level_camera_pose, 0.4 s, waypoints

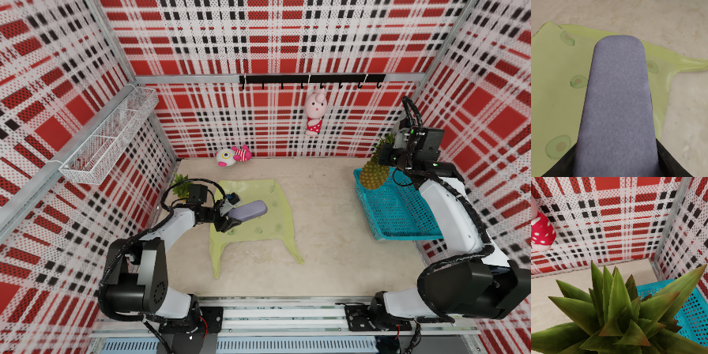R 421 467 513, 12 48 87, 99 3 -16, 28. L -124 699 380, 69 66 30, 43 -4 -90, 61. Camera 795, -1 77 64, 100 1 0
R605617378512548587599503484028 L469675345569566530543496410061

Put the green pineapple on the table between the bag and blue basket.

R590612380506540592600505492000 L484668348576563516522499402020
